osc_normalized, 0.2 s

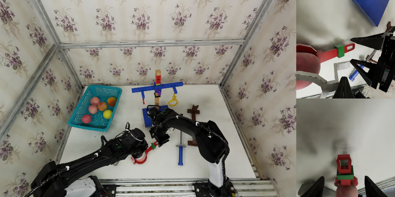R 252 -18 57, -16 21 -96, -82 -57 1, 64. L 201 44 113, 36 -49 -79, 46 -64 61, 0. Camera -113 27 923, 63 0 -78, -2 -100 -1

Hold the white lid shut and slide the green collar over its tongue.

[0.010, -0.002, 0.013, 0.005, -0.005, -0.008, -0.36, 0.001, -0.002, -0.002, 0.000, 0.000, 0.000, 1.00]
